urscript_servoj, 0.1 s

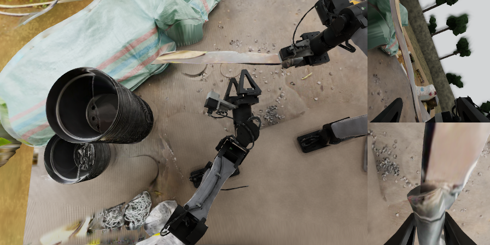R joints 0 90 85 -80 -18 -84, 288 -174 197, 7 31 -95, 99 -10 5, 37. L joints -54 50 27 28 -39 -67, 271 52 297, 97 -24 7, -15 -32 93, 77. Camera 75 188 944, 19 10 -98, -31 -94 -16
servoj([-0.0025, 1.5625, 1.4751, -1.3943, -0.3093, -1.4672]) # right
rq_move(152) # right
servoj([-0.9376, 0.8729, 0.4738, 0.4939, -0.6852, -1.1711]) # left
rq_move(42) # left

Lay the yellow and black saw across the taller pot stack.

servoj([-0.0034, 1.5660, 1.5530, -1.4696, -0.3842, -1.5594]) # right
rq_move(255) # right
rq_move(43) # left
